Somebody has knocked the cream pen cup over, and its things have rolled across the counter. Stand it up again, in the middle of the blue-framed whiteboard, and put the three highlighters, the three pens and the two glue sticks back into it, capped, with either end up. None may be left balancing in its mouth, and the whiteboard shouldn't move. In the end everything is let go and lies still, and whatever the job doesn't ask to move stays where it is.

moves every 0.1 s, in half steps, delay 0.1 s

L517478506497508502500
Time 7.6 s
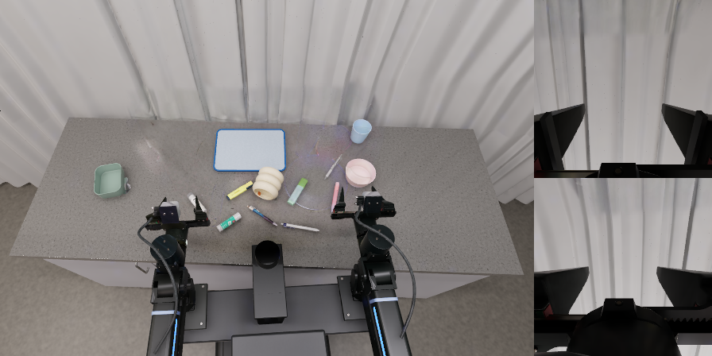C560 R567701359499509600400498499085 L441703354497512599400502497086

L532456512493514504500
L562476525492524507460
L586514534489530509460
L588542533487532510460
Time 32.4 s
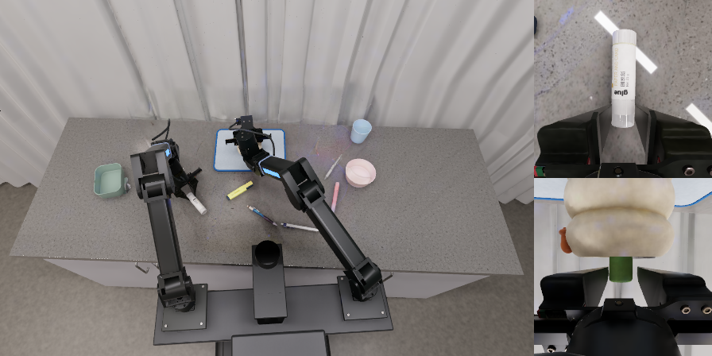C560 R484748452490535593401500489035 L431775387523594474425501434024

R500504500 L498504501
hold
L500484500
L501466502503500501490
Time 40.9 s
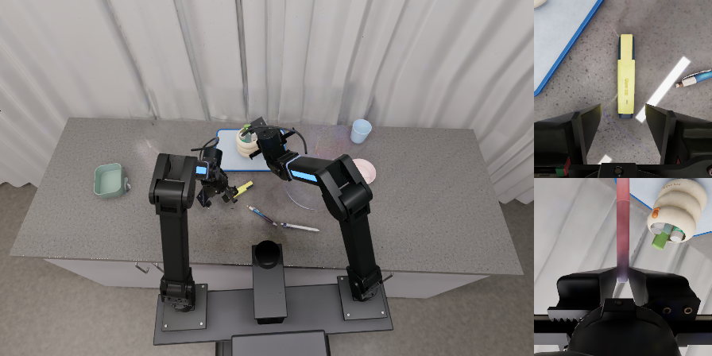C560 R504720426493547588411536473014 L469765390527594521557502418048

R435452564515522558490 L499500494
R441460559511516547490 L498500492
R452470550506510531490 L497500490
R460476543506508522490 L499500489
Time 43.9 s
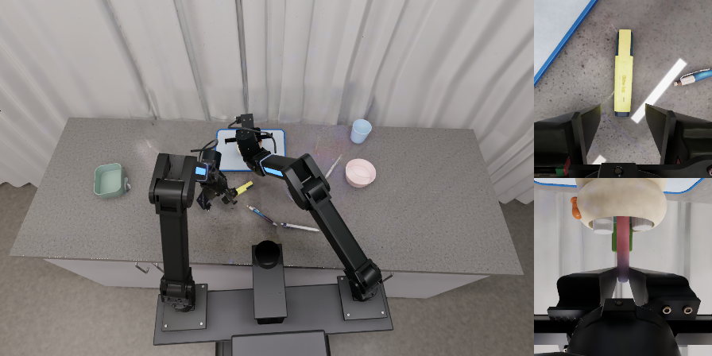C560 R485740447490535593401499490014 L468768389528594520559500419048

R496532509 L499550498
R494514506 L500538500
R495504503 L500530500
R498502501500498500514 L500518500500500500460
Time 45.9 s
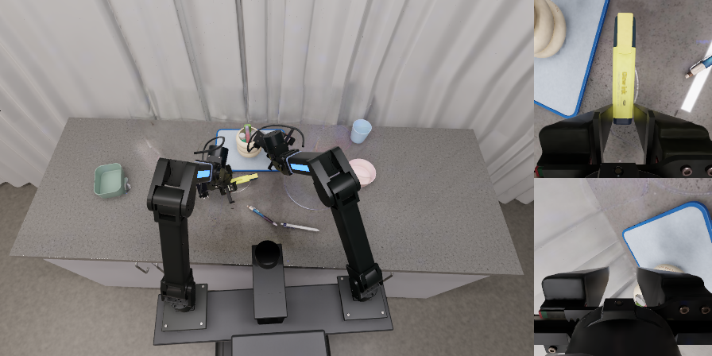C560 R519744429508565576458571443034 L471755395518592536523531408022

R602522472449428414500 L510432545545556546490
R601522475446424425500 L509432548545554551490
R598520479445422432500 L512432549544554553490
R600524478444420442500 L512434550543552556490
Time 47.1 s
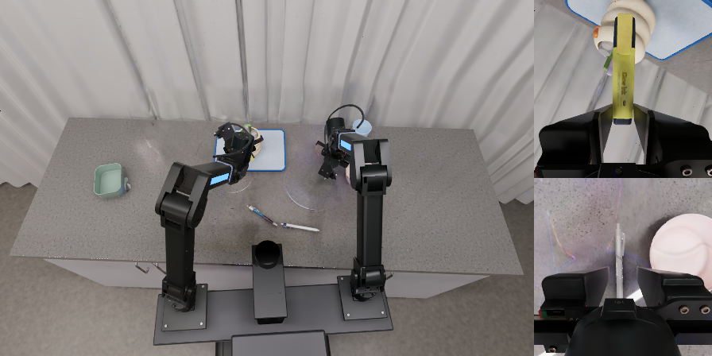C560 R572761420522593529580500439034 L480726421495554584409532475022

R496500493 L521434578528516553490
R496500493 L519444570523512540490
R496500493 L517454562518508531490
R496498493 L513466552513504518490
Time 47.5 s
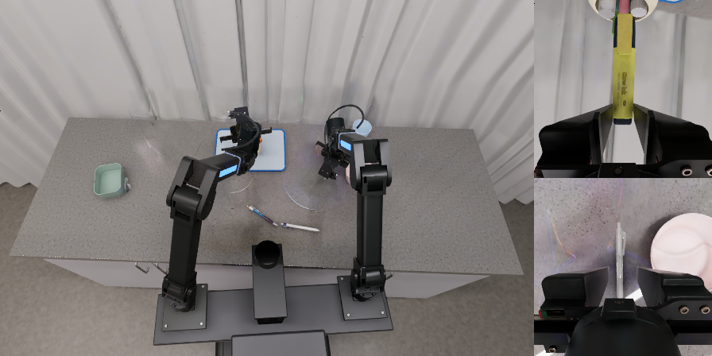C560 R572761420521593529580500440034 L484717434491539591401505488022

R498498497 L509474543509502508490
L503482526506500503490
L500486512
L498486505
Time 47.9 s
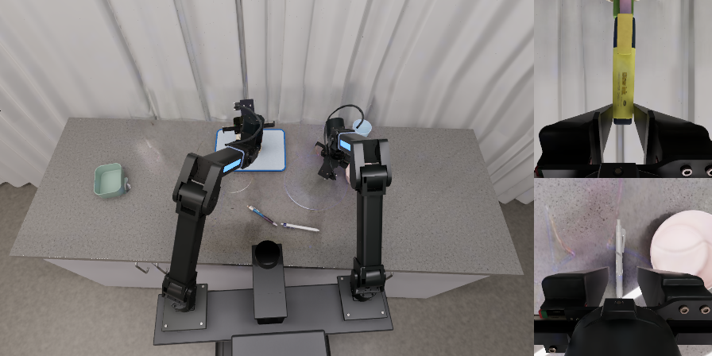C560 R572761419521594528580500440034 L486716440490536593400499490022

L498484505
L500484504
L500484504
L498484505
L500488504
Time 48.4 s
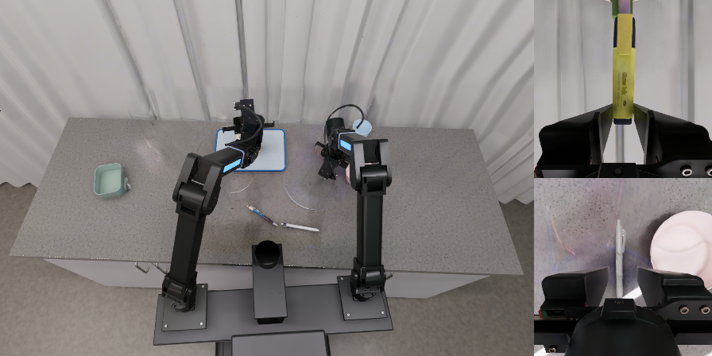C560 R572761419521594528580500440034 L486715440490535593401499490022

L499492503
L498494501
L500496500
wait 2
L500520500
L501542497503500498490
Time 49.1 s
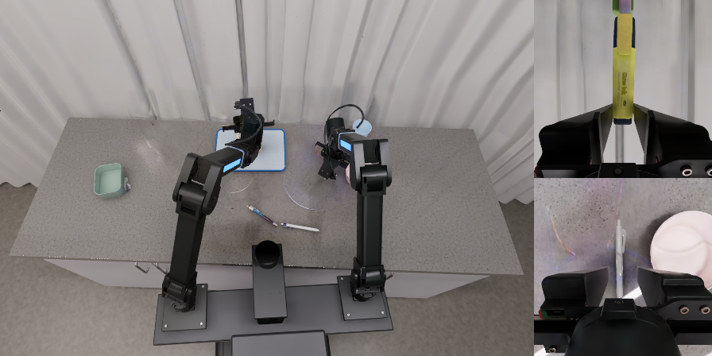C560 R572761420521594528580500440034 L486714441490534594401500490022

L501572497
L501590497
L502586499
L503582501
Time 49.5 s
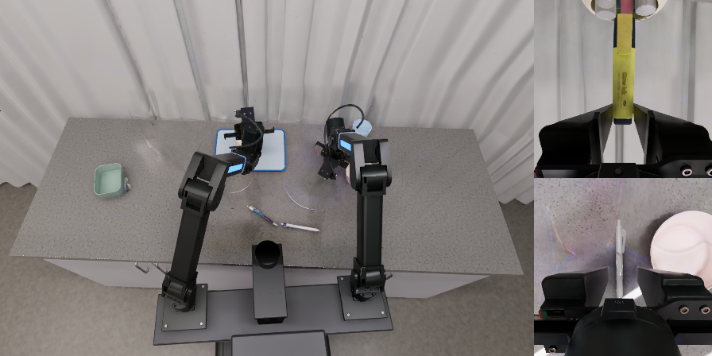C560 R572761420521594528580500440034 L486726441490533594401500490022

R482522480 L507580501
R465544462 L513576502
R458568459 L516568505
R465576467 L516564505
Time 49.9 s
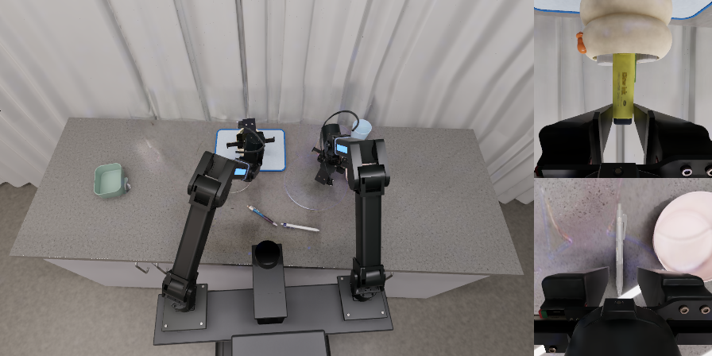C560 R566767414520594527581500442034 L487741442490533594401500489022

R486564483 L514556501
R501548493 L511546499
R505522502502502499466 L506526499
R504512500502502499466 L503514498
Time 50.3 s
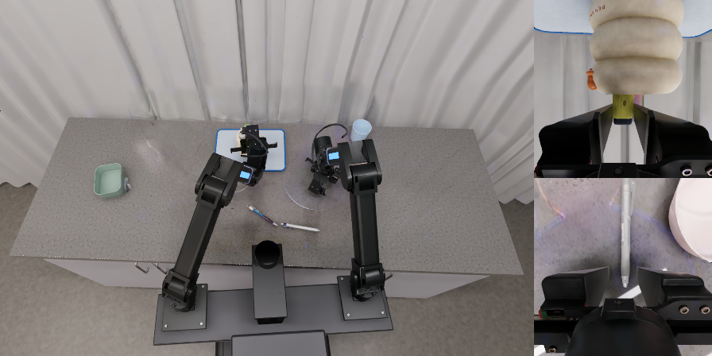C560 R563776412520594528581500442027 L489748442490533594401500490022

R503506498500502500481 L503510498
R505506497499502498491 L502512496
R506506494499502498491 L502512496
R504506495499502498491 L502510496
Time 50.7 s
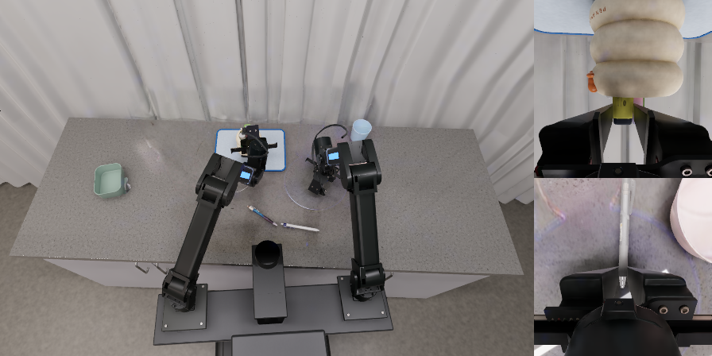C560 R563776412520594528581501442010 L489749442490532594401500490022

R504504495 L501506497499500498514
R504504495 L501504497499500498508
R502504496 L499502498500500500505
R502504496 L499504498
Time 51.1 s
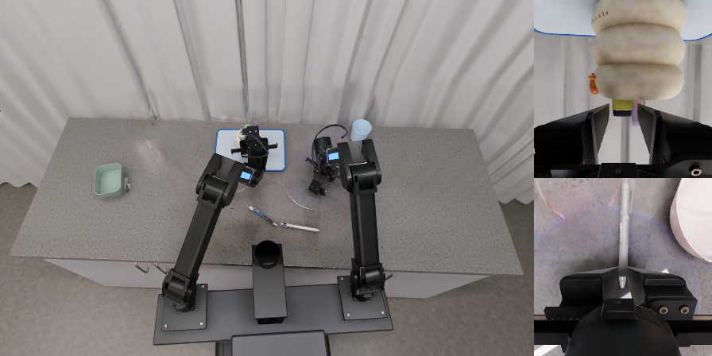C560 R563776412520594528581501441010 L489749442490532594401501489030

R502504496 L499504498
R502504496
R500482496500502500491 L502492478
R498462497501504502491 L505480460
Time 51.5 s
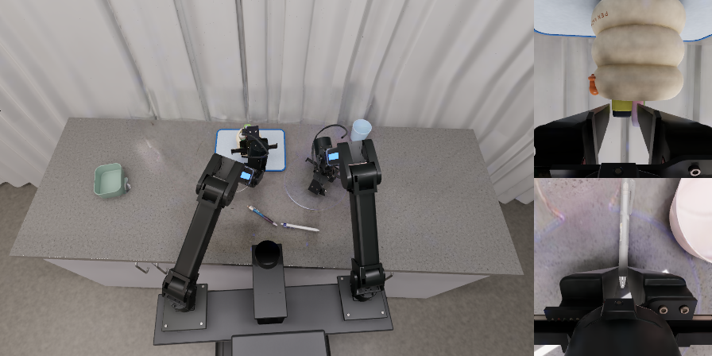C560 R564776412520594528581500441010 L489750441490533594401500489030

R486438503507510505491 L499468434485500494500
R473422518517516509491 L498466411472502486500
R461416520523526512491 L488486410458500478500
R450412517526532517491 L478512416448496477500
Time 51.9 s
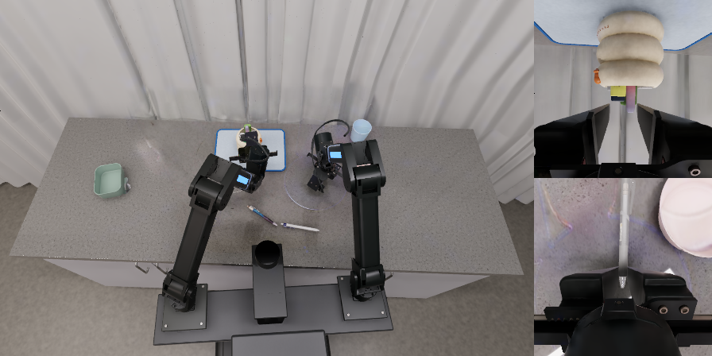C560 R562766412521593531575505434010 L489745427493545589401503490030

R440414520533542525491 L469530421442492475507
R436418525538548531491 L468530424440488475507
R431424528541552536491 L469530425438482471500
R429424529543554543491 L470528427437480469500
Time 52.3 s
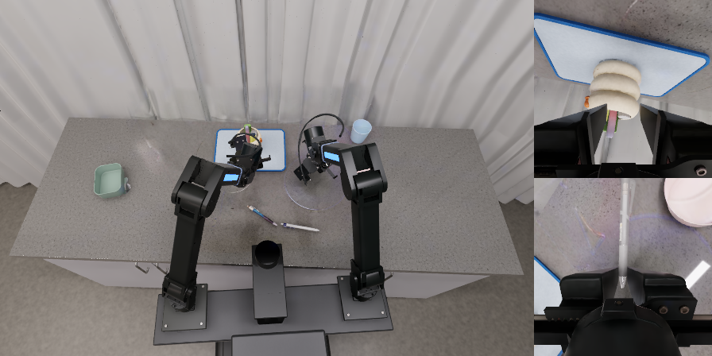C560 R552753414519588543553528420010 L484749413498574567403514481036

R430426531543554547491 L469528425433472467500
R430426531544552549491 L467526422430468466500
R428430532542550554491 L461532412423458466500
R426430533541550560491 L455542401413452464500
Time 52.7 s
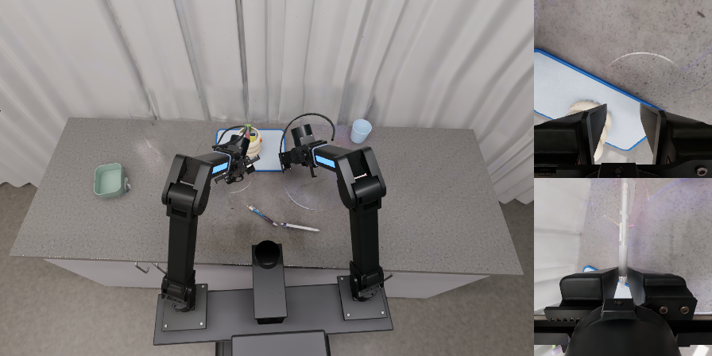C560 R540742418515580558515556419010 L478754400507595531412521456036

R426430533541548564491 L451546390412448467500
R426426533540546567491 L448544384419446470500
R423424534539544570491 L460534405446464482500
R423424534539544572491 L470522432472482491500
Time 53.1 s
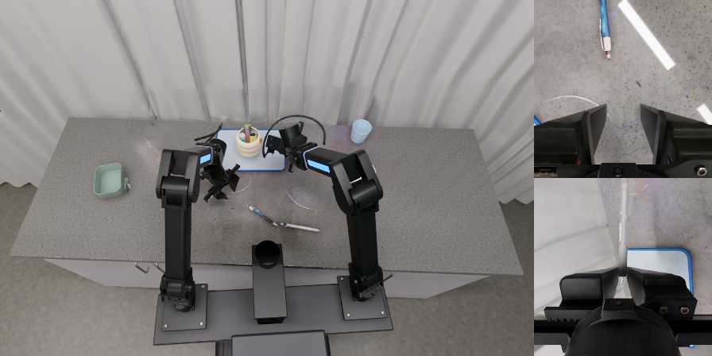C560 R528733422508570571469570435010 L468764382524596487436506424036

R420422536536540576491 L487508466489494497500
R418424537535536579491 L499498487
R416426538531534579491 L501494497
R412426539529532580491 L500494496
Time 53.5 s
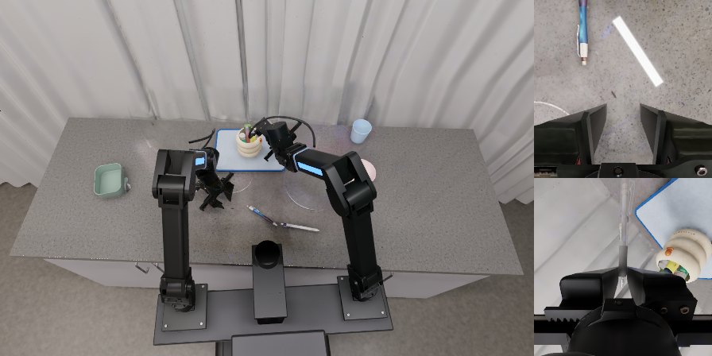C560 R515724427500557582427557461010 L465767376527594481440501420036

R411424537528528581491 L500492496
R411424537527526579491 L500492496
R415432537521520566491 L500494496
R418440537518514552491 L500496496
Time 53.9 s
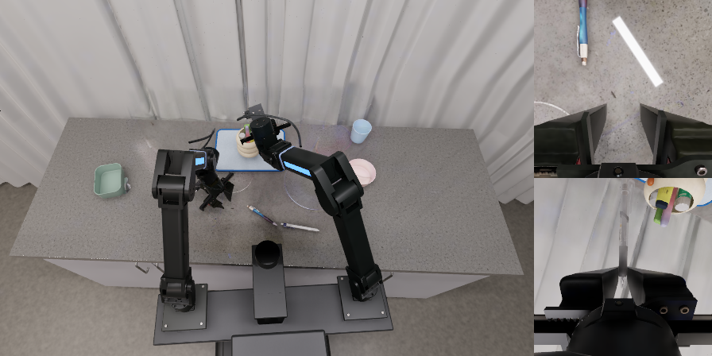C560 R499715433493544590404522482010 L465766375527594480440501420036

R431452532512508537491
R441460526510506529491
R455468521507504517491
R463472516506502510491
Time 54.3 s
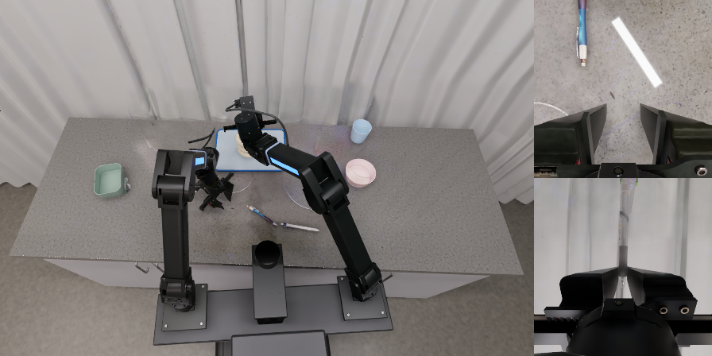C560 R487711439491537592401503489010 L465766375527594480440501420036

R478476510506500506491
R490476506505500504491
R493476504506500503491
R493474504506500503491
